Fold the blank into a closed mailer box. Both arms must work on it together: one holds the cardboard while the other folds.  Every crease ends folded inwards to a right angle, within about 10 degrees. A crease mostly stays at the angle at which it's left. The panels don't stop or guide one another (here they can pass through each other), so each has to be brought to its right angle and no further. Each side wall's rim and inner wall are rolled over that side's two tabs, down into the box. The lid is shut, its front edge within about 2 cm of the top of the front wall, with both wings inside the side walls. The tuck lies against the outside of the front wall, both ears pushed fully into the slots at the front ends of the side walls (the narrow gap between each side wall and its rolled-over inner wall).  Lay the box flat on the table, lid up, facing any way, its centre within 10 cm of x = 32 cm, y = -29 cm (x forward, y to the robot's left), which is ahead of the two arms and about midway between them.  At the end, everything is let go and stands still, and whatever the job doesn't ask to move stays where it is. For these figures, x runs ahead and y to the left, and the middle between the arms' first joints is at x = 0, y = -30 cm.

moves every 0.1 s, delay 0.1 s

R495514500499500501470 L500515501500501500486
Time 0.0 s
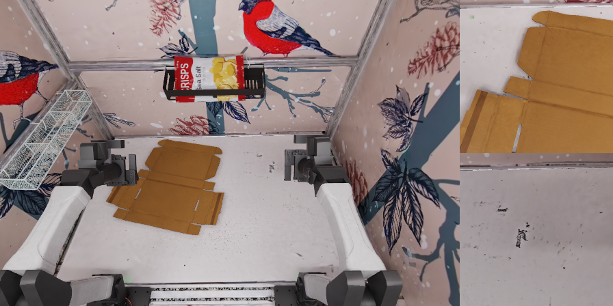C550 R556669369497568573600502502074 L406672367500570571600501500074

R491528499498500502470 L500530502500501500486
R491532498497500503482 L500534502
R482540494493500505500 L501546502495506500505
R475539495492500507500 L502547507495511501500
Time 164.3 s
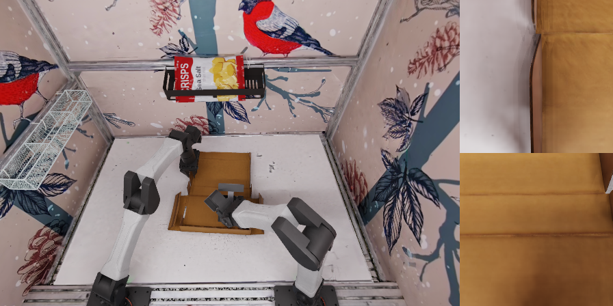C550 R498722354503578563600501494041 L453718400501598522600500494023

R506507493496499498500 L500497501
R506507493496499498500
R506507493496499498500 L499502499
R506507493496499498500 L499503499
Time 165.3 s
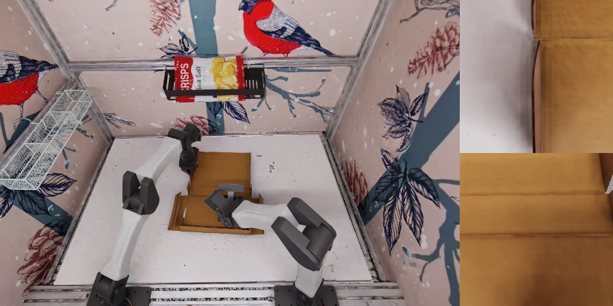C550 R498722354503578563600501494041 L453716401502597524600499494010

R506507493496499498500 L500503498499500500493
R506507493496499498500 L500503498
R506507493496499498500 L500503498
R506507493496499498500 L499503498
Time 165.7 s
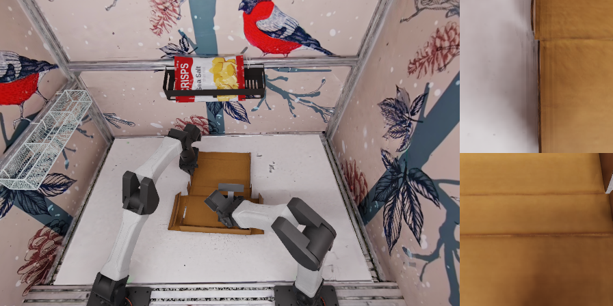C550 R497722354503578563600501494041 L453716401502597524600499494001

R506507493496500498500 L500503499
R506507493496499498500 L500503498
R506507493496499498500 L500503498
R506507493496499498500 L500503498
R506507493496499498500 L500503498
R506507493496499498500 L500503498
R506507493496499498500 L499503499
R506507493496500498500 L499503499
R506507493496499498500 L500503499
R506506493496499498500 L500503498
R506507493496499498500 L500503498
R506507493496499498500 L500503499
R506507493496499498500 L500503499
R506507493496499498500 L500502499
R506507493496499498500 L500502499
R506507493496500498500 L500502499
R506507493496499498500 L500502499
R506507493496499498500 L499502499
R506507493496499498500 L499502499
R506507493496499498500 L500502499
R506507493496499498500 L500502499
R506507493496499498500 L500502499
R506507493496499498500 L499502499
R506507493496500498500 L499502499
R506507493496499498500 L500502499
R506507493496499498500 L503499510505500499499
R506507493496499498500 L506497521511500498499
R506507493496499498500 L507492528517499497499
R506507493496499498500 L509487535523499496499
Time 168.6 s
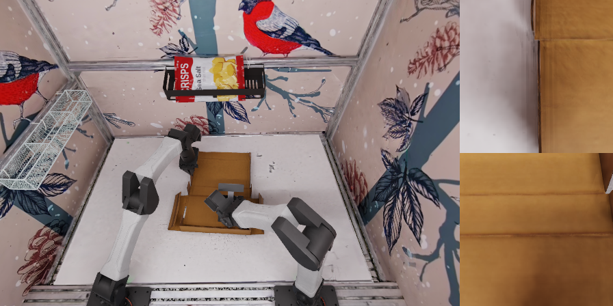C550 R498722354503578563600501494041 L453716401502597525600499494001

R506507493496499498500 L509480537529498496499
R506507493496499498500 L509473538533498496499
R506507493496499498500 L509466535535498496499
R506507493496500498500 L508459532536498496499
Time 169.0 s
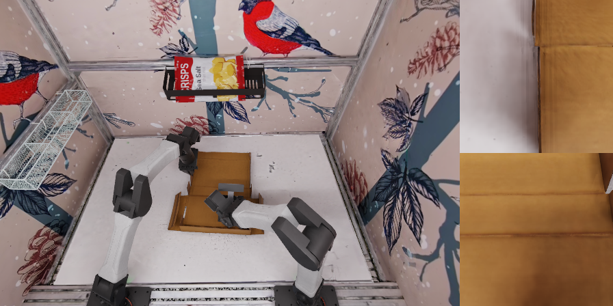C550 R498722354503578563600501494041 L453716402503594535600499494001

R506507493496499498500 L507454527535497496499
R506507493496499498500 L506449522535497496499
R506507493496499498500 L505444518534498496499
R506507493496499498500 L504441516534498495499
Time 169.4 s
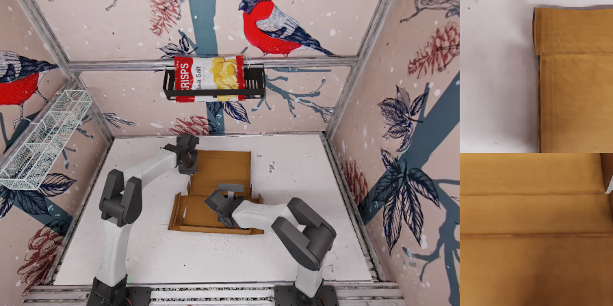C550 R498722354503578563600501494041 L453716402503587550600500495001

R506507493496499498500 L504440513534498495499
R506507493496499498500 L503440510534498495499
R506507493496499498500 L503440508533498495499
R506507493496499498500 L503440506533498495499
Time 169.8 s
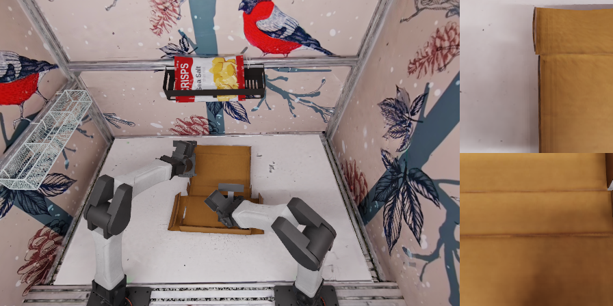C550 R497722354503578563600501494041 L453711400503574567600500495001

R506507493496500498500 L503440504532498495499
R506507493496500498500 L503440502532498495499
R506507493496500498500 L503440501532498495499
R506507493496499498500 L503439500533499494499
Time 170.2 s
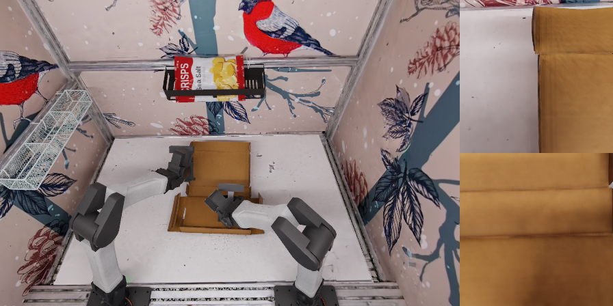C550 R497722354503578563600501494041 L452708397503563578600500496001

R506507494496499498500 L503439498533499494499
R506507494496499498500 L503439497533499494499
R507507493496500497500 L503439496532499493499
R506507493496499498500 L503439495532499493499
